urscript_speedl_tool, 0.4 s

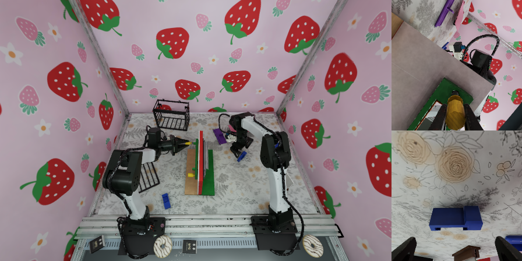R 279 818 493, 19 96 -20, 73 0 69, 91. L -46 726 490, 94 21 28, 1 -82 57, 19. Camera 878, 0 78 62, 100 0 0

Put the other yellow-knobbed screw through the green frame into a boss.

speedl(in_tool([0.000, 0.000, 0.000, 0.00, 0.00, 0.00]), a=5) # right
rq_move(1) # right
speedl(in_tool([-0.008, 0.000, 0.019, 0.00, 0.00, 0.00]), a=5) # left
rq_move(240) # left
